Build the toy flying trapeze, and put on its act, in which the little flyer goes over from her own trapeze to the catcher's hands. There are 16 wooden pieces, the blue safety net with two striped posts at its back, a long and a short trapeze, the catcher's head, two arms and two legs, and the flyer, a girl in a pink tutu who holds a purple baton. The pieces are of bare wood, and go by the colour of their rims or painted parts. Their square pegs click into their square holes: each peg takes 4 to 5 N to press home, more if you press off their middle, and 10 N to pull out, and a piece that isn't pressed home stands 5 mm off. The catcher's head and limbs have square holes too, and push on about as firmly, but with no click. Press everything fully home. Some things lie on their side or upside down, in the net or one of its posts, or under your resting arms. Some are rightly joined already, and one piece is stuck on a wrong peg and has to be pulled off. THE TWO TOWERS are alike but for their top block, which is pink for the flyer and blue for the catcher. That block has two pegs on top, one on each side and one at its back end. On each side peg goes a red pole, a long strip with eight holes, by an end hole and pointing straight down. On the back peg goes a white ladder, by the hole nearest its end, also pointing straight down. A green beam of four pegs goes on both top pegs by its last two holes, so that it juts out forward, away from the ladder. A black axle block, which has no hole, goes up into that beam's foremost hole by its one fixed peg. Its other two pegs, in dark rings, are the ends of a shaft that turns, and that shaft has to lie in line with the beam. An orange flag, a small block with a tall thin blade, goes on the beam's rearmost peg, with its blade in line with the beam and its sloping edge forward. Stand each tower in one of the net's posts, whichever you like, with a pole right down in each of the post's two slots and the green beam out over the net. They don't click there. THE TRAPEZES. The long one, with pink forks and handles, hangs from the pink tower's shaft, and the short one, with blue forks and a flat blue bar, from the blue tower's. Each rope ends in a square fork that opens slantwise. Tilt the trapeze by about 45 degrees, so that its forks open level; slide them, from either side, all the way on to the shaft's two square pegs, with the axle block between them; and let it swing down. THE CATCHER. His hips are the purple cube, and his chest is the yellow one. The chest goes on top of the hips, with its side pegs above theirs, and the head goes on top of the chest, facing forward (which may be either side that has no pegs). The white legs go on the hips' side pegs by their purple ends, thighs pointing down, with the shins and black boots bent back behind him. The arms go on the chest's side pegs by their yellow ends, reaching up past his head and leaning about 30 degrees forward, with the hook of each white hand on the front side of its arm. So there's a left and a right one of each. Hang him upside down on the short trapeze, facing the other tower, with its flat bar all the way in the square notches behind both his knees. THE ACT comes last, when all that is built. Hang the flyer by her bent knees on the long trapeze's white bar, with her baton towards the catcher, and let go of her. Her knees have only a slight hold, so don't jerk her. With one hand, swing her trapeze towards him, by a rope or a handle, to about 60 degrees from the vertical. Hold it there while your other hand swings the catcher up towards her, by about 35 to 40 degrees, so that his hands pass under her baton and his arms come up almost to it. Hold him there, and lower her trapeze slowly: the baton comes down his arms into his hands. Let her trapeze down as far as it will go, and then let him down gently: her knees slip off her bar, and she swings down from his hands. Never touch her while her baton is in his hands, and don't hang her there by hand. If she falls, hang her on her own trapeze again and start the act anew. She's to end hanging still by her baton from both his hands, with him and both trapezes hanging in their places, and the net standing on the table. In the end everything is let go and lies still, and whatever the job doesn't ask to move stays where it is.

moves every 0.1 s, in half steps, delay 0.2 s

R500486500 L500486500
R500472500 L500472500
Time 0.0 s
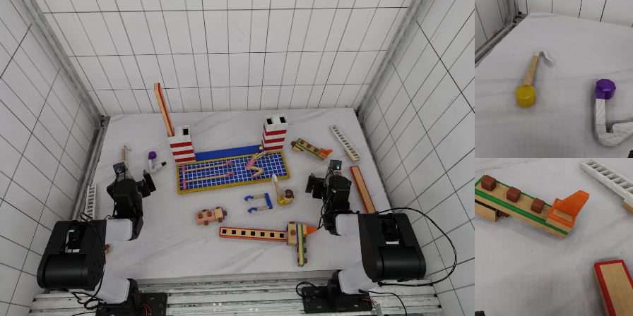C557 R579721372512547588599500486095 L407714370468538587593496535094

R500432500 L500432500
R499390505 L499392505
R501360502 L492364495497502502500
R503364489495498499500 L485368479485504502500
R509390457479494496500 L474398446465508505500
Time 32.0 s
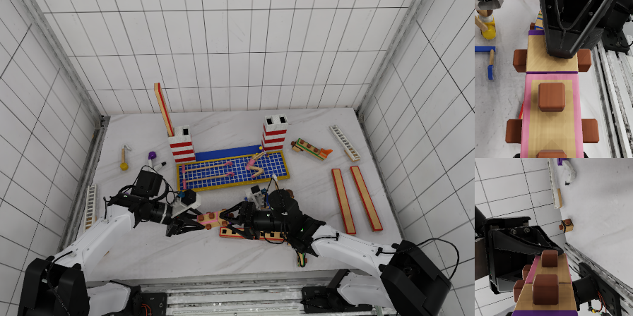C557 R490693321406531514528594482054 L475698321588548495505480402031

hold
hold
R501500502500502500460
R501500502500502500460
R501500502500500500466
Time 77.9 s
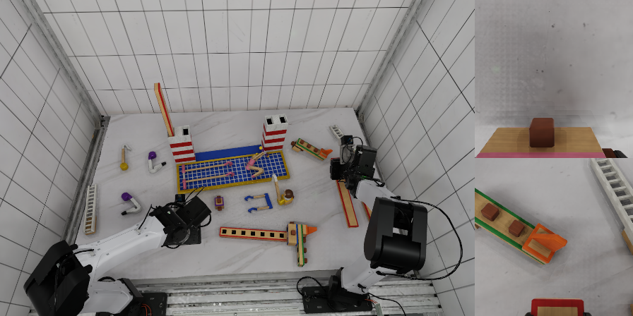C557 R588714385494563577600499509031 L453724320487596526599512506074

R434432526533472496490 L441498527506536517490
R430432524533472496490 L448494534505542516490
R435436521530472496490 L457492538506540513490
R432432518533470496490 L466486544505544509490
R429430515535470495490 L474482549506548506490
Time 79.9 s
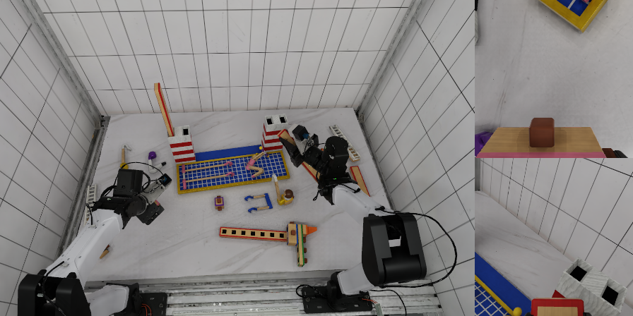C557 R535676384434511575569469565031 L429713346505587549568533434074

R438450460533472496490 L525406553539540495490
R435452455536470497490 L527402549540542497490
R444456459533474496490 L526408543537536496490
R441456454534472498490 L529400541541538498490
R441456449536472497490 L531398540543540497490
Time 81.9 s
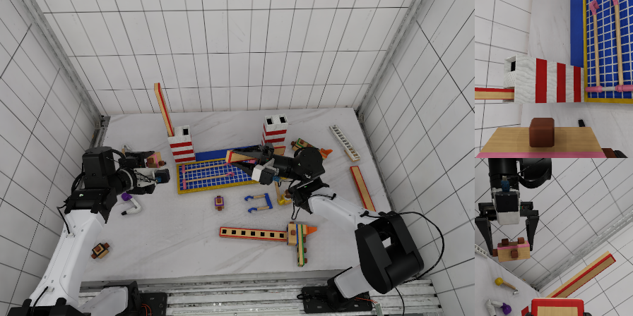C557 R494653346402483507518420557031 L441674357544552573509578438074

R456486466528480504490 L559402478540536501490
R454486467528480504490 L564400470540536501490
R456488473528482504490 L565402465539536499490
R451488474529482506490 L569402463539536499490
R450492484524486504490 L563410461536532497490
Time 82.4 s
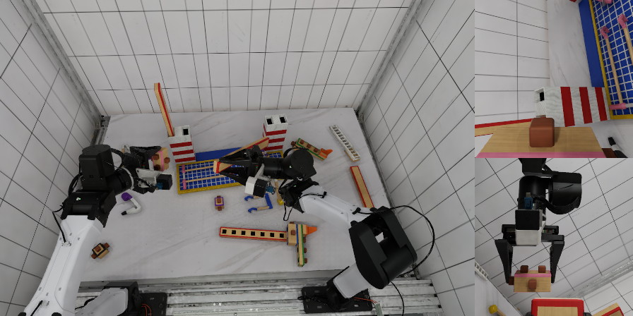C557 R487650338402481490512412546031 L448666354554545571497586449074

R456496497519490505490 L556418466531526497490
R461498505514494503490 L548428471526522496490
R465502507511496503490 L541432475523518495490
R469502507508496502490 L533436477523514495490
R470504509507498503490 L529438478520512495490
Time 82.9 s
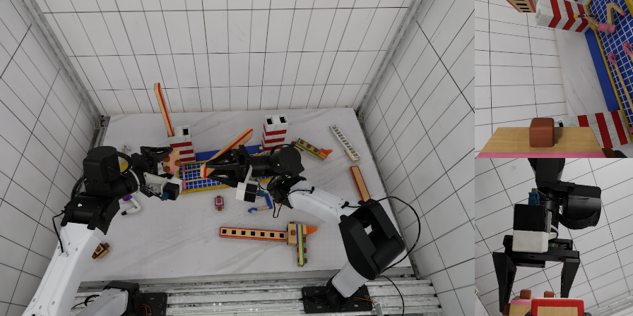C557 R480648335404481479511407536031 L457660349562539568489590458074

R471506513 L527440479520510495490
R472508515 L526444482517508494490
R472506519501500502490 L526446482517508494490
R475504520 L521448485516506492490
R480504517 L516448488516506492490
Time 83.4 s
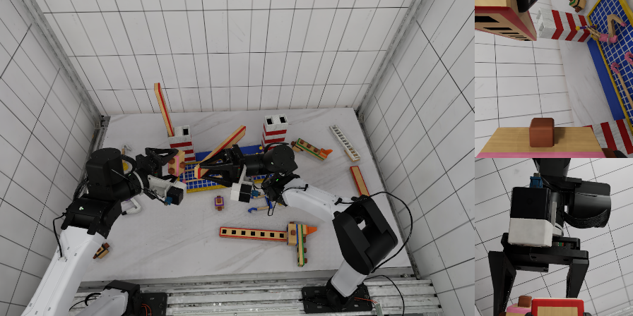C557 R477648335405481476510406533031 L460658346564538566487591461074

R484506512 L511450491514504492490
R486506511 L512452493514504492490
R486506511 L512452493514506492490
R486506511 L514452492514506492490
R486506511 L514452492514506492490
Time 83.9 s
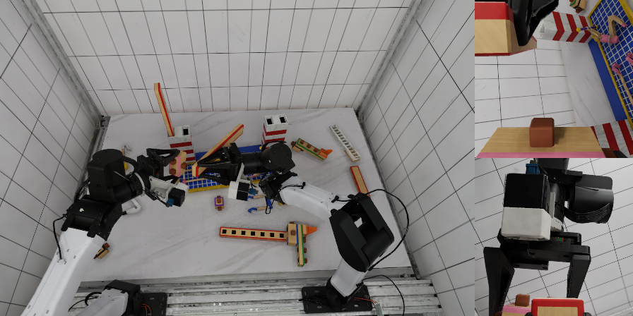C557 R476648336405481476511406533031 L461658346564538567486591461074

R486506511 L514452492514506492490
R489504509 L512452493514506492490
R494502509 L512452493514506492490
R497496507 L514452492514506492490
R499496505 L512452493514506492490
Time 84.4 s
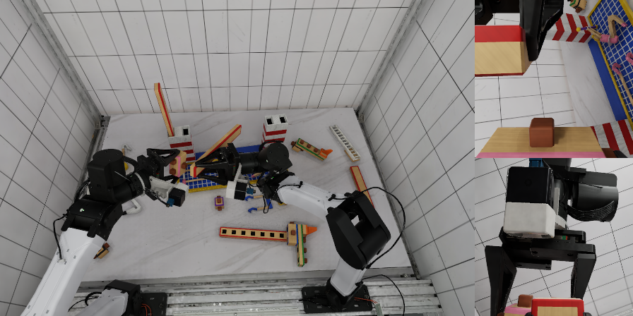C557 R474650336405481475510406534031 L461658346564538567486591461074

R499496505 L511452491514506492490
R499498505 L514452492514506492490
R499498505 L514452492514506492490
R499498505 L514452492514506492490
R499498505 L511452491513506490490
R499498505 L511452491513506490490
R499498505 L511454491513506490490
R499498505 L512456493511506491490
L512458493511506491490
L512460493511506491490
L512462493509506492490
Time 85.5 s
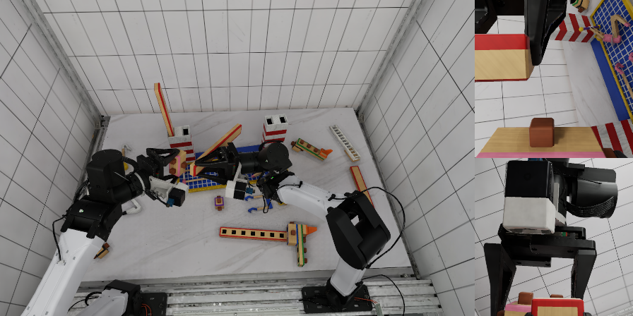C557 R474649337405481476511406533031 L461657346564537568487592463074

L512462493509506492490
L512462493509506492490
L511462491509506492490
L512464493509506492490
L512464493509506492490
L511462491509506492490
L510464494509506492490
L512464493509506492490
L512464493509506492490
L517436485516510488490
L524410478523516484490
L522412479523516484490
L521428480519514486490
L513462487510508489490
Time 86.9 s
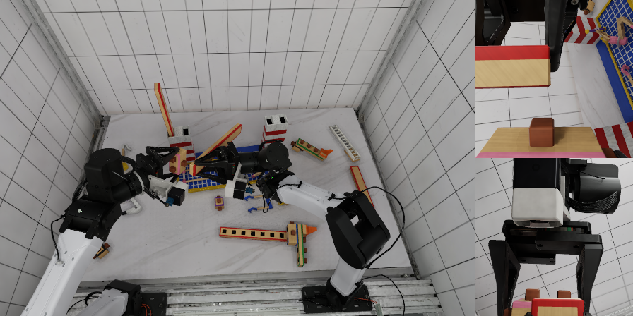C557 R474649337405480477511406533031 L462651345566532568488594467074

L509482492503506493490
L509490495502504496490
L507496496501504497490
L505502497499502498490
L503508498
L503512501496500500490
L503514501
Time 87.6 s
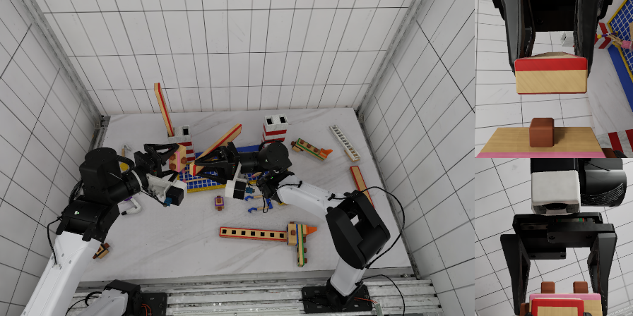C557 R474649337405480477511406533031 L462650345567530568489594469074

L502508499
L503504498
L505504497
L505502497
L505502497
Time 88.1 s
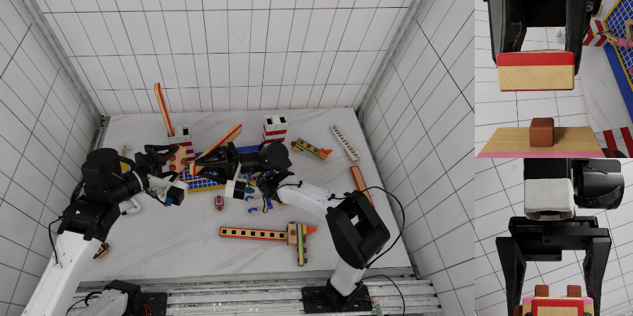C557 R474649337405480477511406533031 L462652345566532568489594467074

L505502497
L505500497
L505500497
L505500497
L505500497
L505500497
L505500497
L505500497
L505498497
L505498497
L505496497
L505496497
L505494497
L505494497
L510492494
L514490489500504496490
L518488487501504495490
L510486489
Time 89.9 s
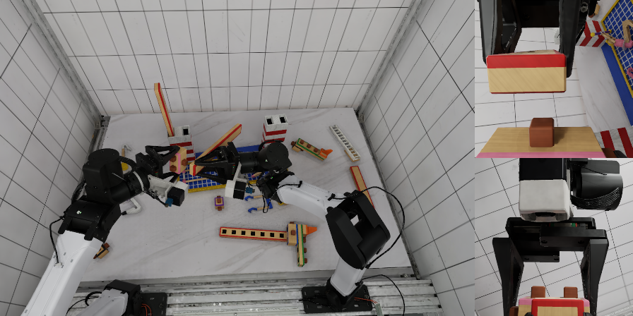C557 R474649337405480477511406533031 L463652344567532567488594467074

L508486490
L506486491
L507486493
L506488494
L503488498
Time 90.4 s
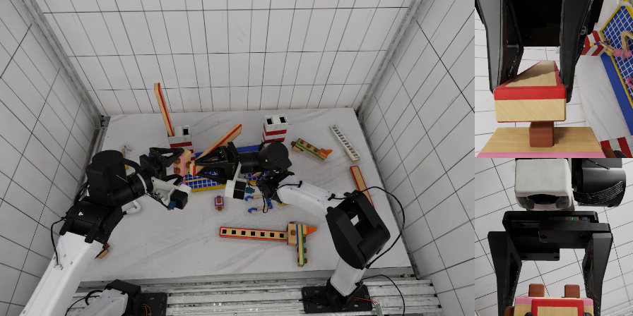C557 R474649337405480477511406533031 L466652343569532566488594467074

L501488497
L499488498
L499488498
L499488498
L499488498
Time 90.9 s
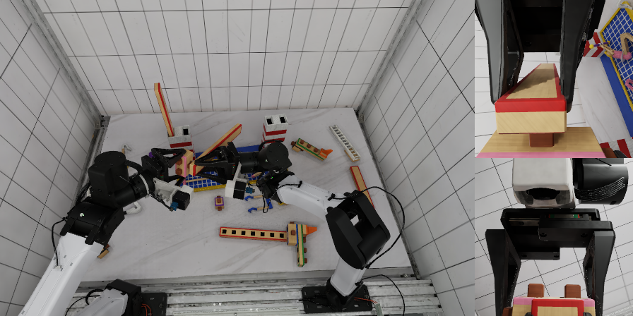C557 R474649337405480477511406533031 L466652342568532566488594466074

L497488499
L497488499
L499490498
L500490500
L500490500
L500490500
L498490501
L498490501
L500490500
L500492500
L498492501
L500490500
L498486501504498495490
L496480500503498493490
L497480499504498495490
L497482499504500495490
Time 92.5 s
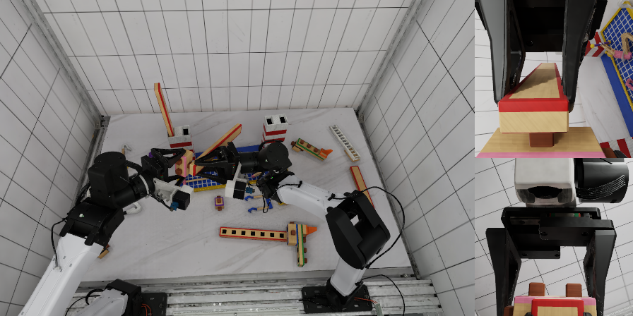C557 R474649337405480477511406533031 L466651342568532566490594466074

L502488499
L502494499502500499490
L502494499
L500494500
L500494500
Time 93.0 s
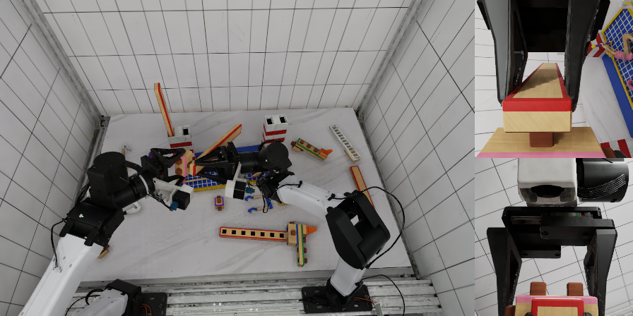C557 R474649337405480477511406533031 L466651342568531567490594466074

L498494501
L498494501
L498494501
L500494500
L498494501
L498494501
L500494500
L500494500
L500494500
L498494501
L498490501503500498490
L498488501
L498488501
L499488498
L502490499
L502494499
L502494499
L502494499
L502492499
L500492500
L500492500
L500492500
L500492500
L500492500
L500492500
L500492500
L500492500
L500492500
L500492500
L500492500
L502492499
L502494499
L500494500
L500496500
L500496500
L500496500
L500496500
L500494500
L500494500
L500494500
L500494500
L502494499
L500494500
L502496499
hold
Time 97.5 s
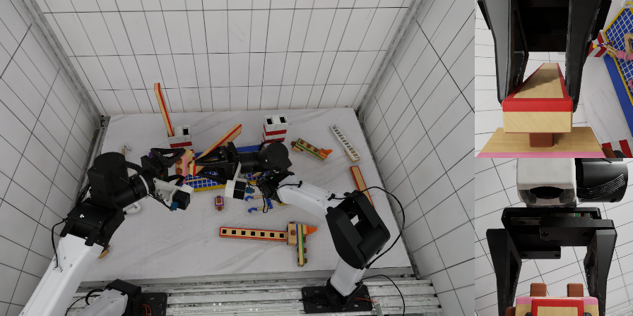C557 R474649337405480477511406533031 L466651342568530567490594467074

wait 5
L502500499
hold
L502500496
L503500498
L503502498
hold
L503502498
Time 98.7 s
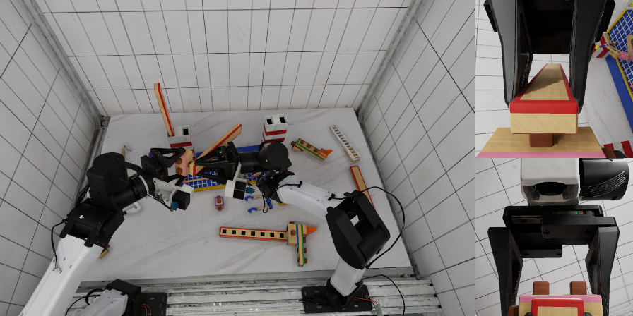C557 R474649337405480477511406533031 L466650342568529567491594468074

hold
L503502498
hold
hold
hold
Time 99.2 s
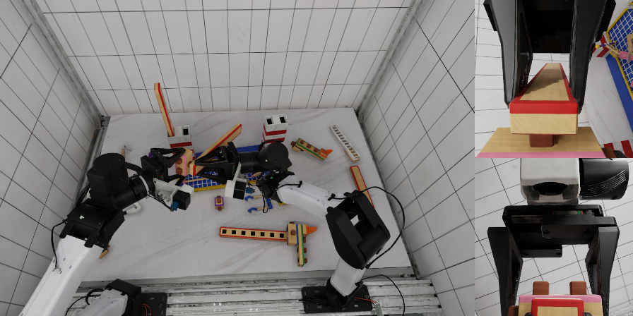C557 R474649337405480477511406533031 L466650342568529568491594468074

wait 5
L502500499
L500500500
L498500501
L498500501
L498500501
L498500501
hold
hold
L500502500
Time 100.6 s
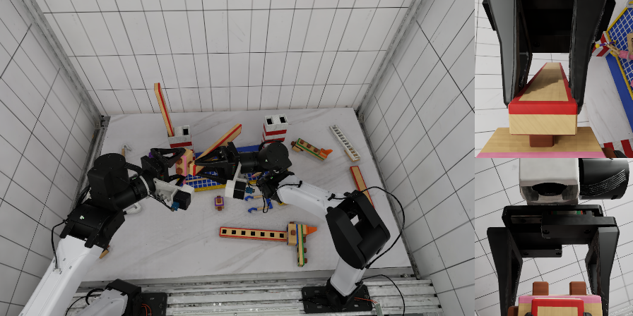C557 R474649337405480477511406533031 L467650342568529567491594468074

hold
hold
L498502501
hold
L498502501
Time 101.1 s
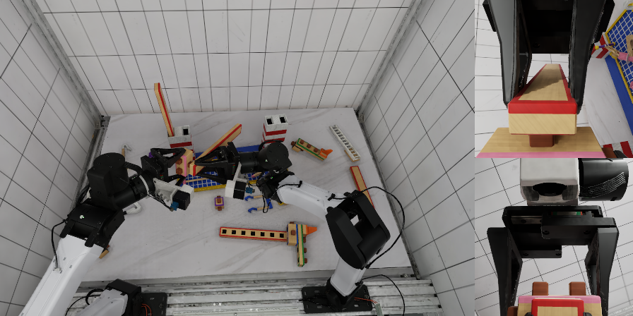C557 R474649337405480477511406533031 L467651342568529567491594467074

L498502501
hold
hold
hold
hold
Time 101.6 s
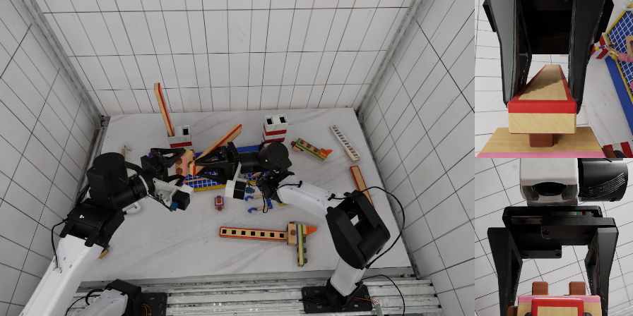C557 R474649337405480477511406533031 L467651342569529566491594468074

hold
L498502501498498501490
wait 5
L497500502499498503490
hold
hold
L498498501499496503490
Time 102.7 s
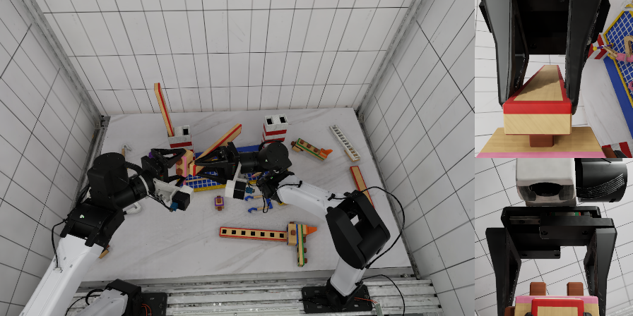C557 R474649337405480477511406534031 L467651342569530566490594467074

L498496501
L497492502
L497488502
L497488502
L498486504
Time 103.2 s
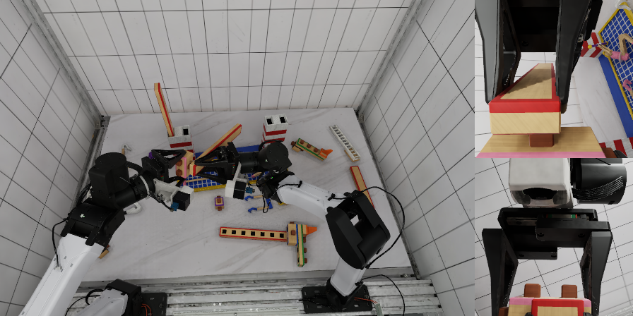C557 R474649337405480477511406534031 L466653342568533566489593465074

L498486504
L498486504504496502490
L498486504504496502490
L498486504
L497486502
L497488502
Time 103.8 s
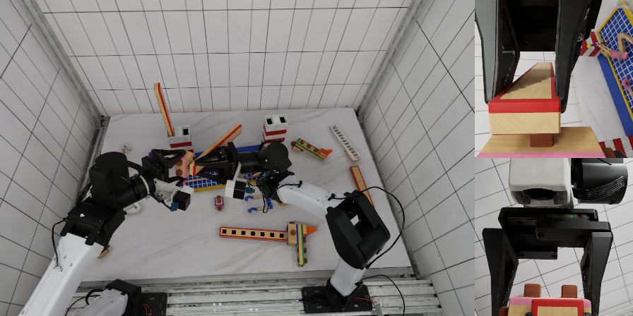C557 R474649337405480477511406534031 L466653342567533566489593465074

L498488501
L498490501
L499490503
L498490501
L498490501
L498490501
L498490501
L498490501
L498490501
L500492500
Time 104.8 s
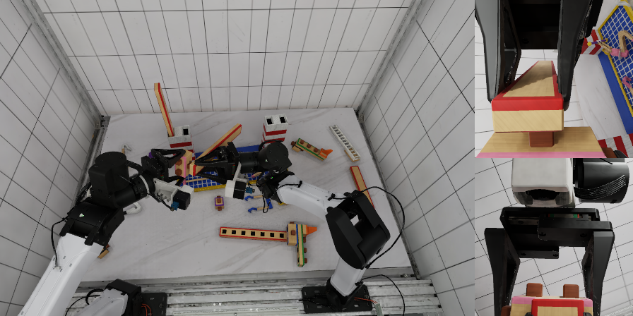C557 R474649337405480477511406534031 L466652342566533567489593465074

L500494500
L500496500
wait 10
L502496499
L502496499
L502496499
L502494499
L502494499
L502496499
hold
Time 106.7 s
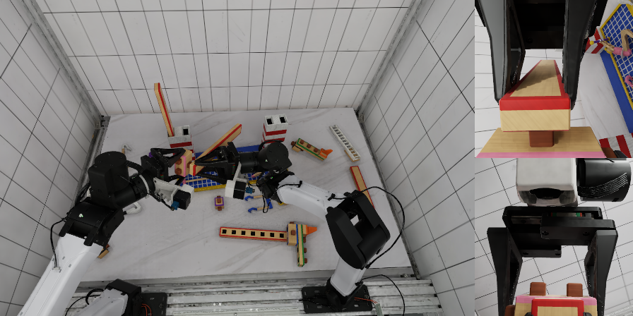C557 R474649337405480477511406533031 L466651342566532567489593466074

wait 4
L503500501
hold
L503500501
L503500501
hold
L503500501
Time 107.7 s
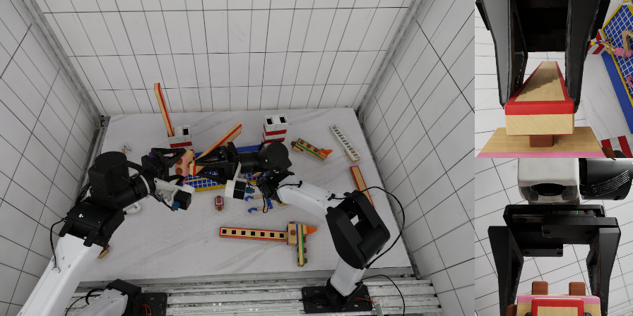C557 R474649337405480477511406533031 L467651342566532567488594467074

hold
L502500499
hold
hold
hold
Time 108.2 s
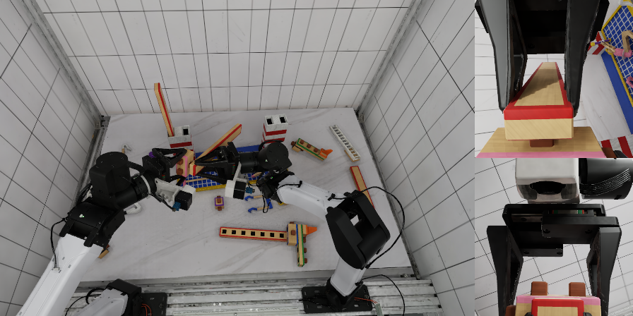C557 R474649337405480477511406533031 L467651342566533567488594467074

hold
L502500499
L503500498
L505500497
L507500496
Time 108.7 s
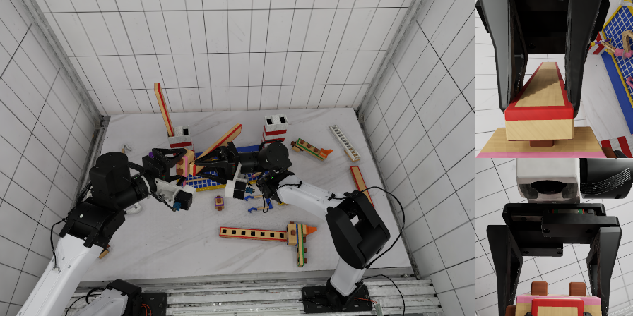C557 R474649337405480477511406533031 L467651342566533568488593466074

L507500496
L505500497
R495508510495504499490 L522496482501512497490
R491516520488508496490 L540492466500524496490
R485524530484512493490 L552488452499534491490
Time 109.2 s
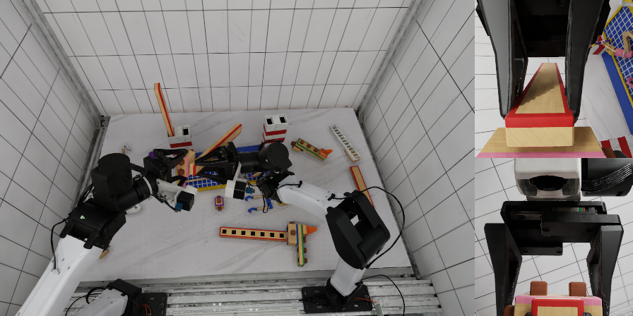C557 R474649337405480477512406533031 L468650341565532568488594467074

R483532541479516492490 L563484438500544488490
R483530541479516492490 L556486442498542489490
R483530541479516492490 L554486443498542489490
R483530541479516492490 L554486443498542489490
R483532541479516492490 L554486443498542489490
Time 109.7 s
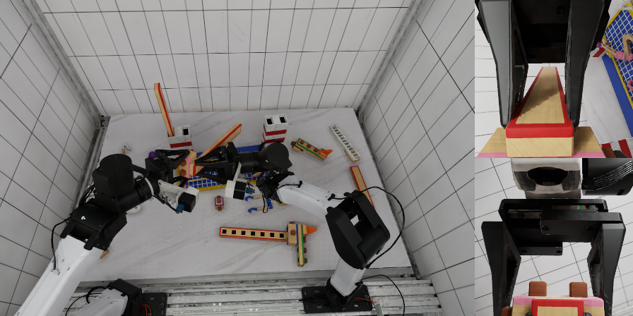C557 R474649337405480477512406533031 L469650341566532568488594467074

R487524532482512494490 L544490457499532491490
R490520525487510494490 L536492466499526494490
R491516520490508495490 L528494473500520496490
R493514516491506496490 L522496479500516496490
R493514516491506496490 L522496479500516496490
R494512513493506497490 L518498484501514497490
R495510510493504497490 L514500489499510498490
R497508507495504496490 L509500492499508498490
R499506505496502498490 L505502497500504500490
R499504503499500498490 L503502501500502500490
R500504500 L501502502500500500490
hold
R500504500
hold
hold
R500504500
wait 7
L500502500500500500520
L500502500500500500520
L500502500500500500518
R502492499 L497508499
R502492499 L497508499
R502492499 L497508499
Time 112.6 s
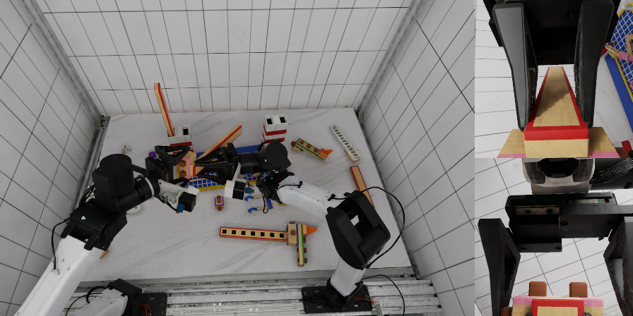C557 R474650337404481477510407535031 L469649341566531568489594468093

R502492499 L489504490
R501492497 L479498480
R501492497 L460490461
R502492499 L444484443
R502494499 L445484440496502505500
R502494499 L440496440488500503500
R501494497 L434510446479496501500
R501494497 L439522453477494500500
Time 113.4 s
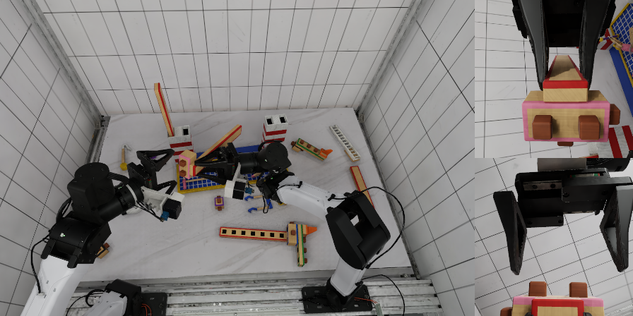C557 R474650337404481477510407534031 L458643333564527572492595471093

R501494497 L445538468471488494495
R501494497 L451550485465484489495
R505490501498502501490 L444560501462476483493
R508486505495502499490 L443568511459472478500
R506478513481508495490 L443576514457470475494
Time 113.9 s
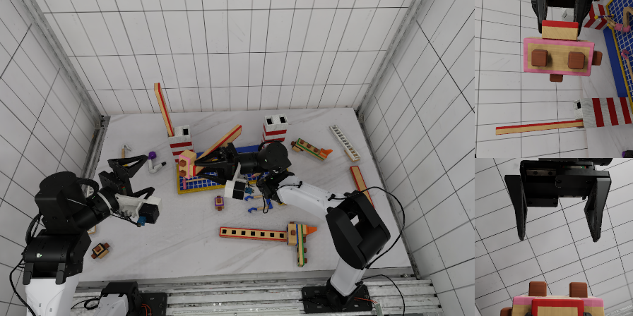C557 R474650337404481477510407534031 L444646332553532579502592461086

R503470520469512491490 L444578516458468474500
R501462528459518490490 L441578515459466471495
R496458533455520488490 L441576515462464472500
R493460535451522485490 L439572511463462471495
R493466535450522484490 L438572510464462472500
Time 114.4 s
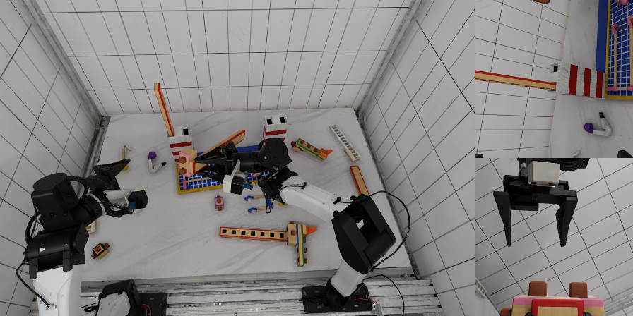C557 R474648340402484486507413549031 L432656336540540582523582448079

R497472530447524483490 L431572507466458471495
R496476524449522482490 L430572505469458472500
R499478517449522482490 L432572500469456472500
R500476512451522481490 L432570497472456473500
R506478506451524481490 L432570492472456473495
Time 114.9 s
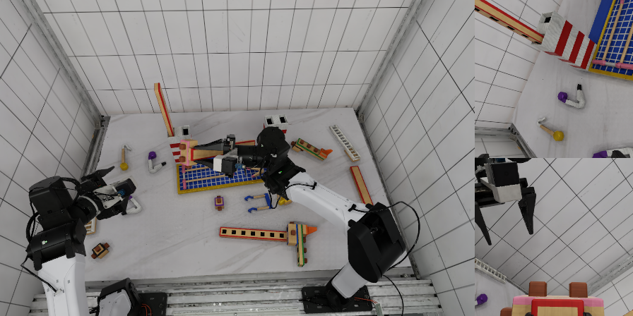C557 R473646346400495503506431573031 L420667338526549583549568445073

R510478501451524481490 L432572488473456472495
R518482496453524480490 L433572482473456472494
R522482494453524480490 L435572479475456471500
R529484487453524480490 L439570474477456470495
R533484482454526482490 L441570473477454470500
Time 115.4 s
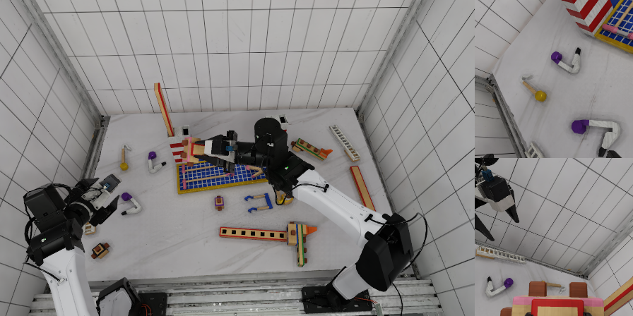C557 R474644348402513518510454588031 L406679338511557581573551454065

R541484475455526480490 L443568469478454469495
R545482470455526480490 L444570466478454469500
R551480469455528480490 L445572463480454468500
R558482465456530482490 L448572461481454469500
R565486460456530482490 L452572459483454468500
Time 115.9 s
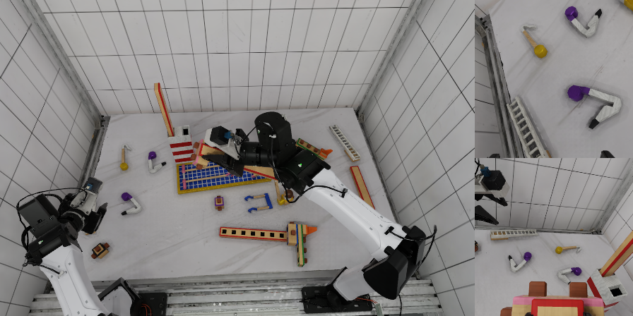C557 R481643345410533529522477595031 L394690333498565576590534474060

R570488457455532483490 L453572458483454468500
R573486455456532485490 L453574458483454468500
R575488454458534486490 L454574460486454469500
R569492456462530488490 L456578463487456471500
R557492463469526491490 L461576470488460472500
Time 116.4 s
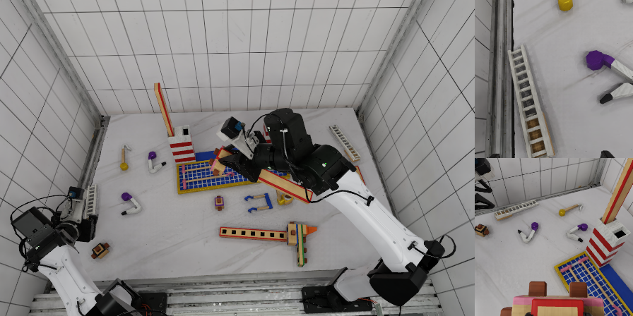C557 R495641339423553536542499591031 L383704326487572568599515502060

R542494469476520496490 L469564477491468477500
R527494479485514498490 L476554487494474483500
R517492482491510501490 L481546493494480487500
R511484487495506503490 L485542498495486489500
R504480488499502505490 L489538497495488491500
